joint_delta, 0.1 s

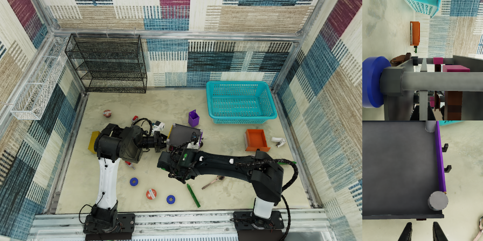R joints 68 102 76 -60 44 84, 238 -36 130, 66 -21 -72, -31 -95 0, 23. L joints -15 130 46 81 74 -87, 342 46 76, 2 -100 -2, 2 -2 100, 6. Camera -168 33 982, 57 -3 -82, -2 -100 1

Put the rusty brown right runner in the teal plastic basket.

R493508485529494484501 L500494498484484512494
